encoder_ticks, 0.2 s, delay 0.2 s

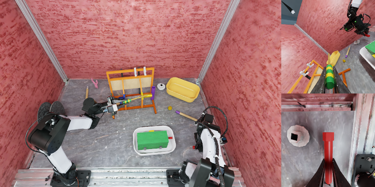R joints -24 63 37 -59 14 65, 137 -412 72, -2 -27 -96, -100 0 2, 17. L joints -24 100 43 73 54 33, 327 14 252, 19 -97 15, -67 -24 -70, 16. Camera -131 -60 883, 63 -1 -77, -1 -100 0
1772,2764,2470,1379,2209,2790,17,1776,3188,2535,2883,2666,2423,16

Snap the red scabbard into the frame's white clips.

1812,2736,2482,1405,2167,2601,3,1752,3106,2492,2823,2660,2229,0
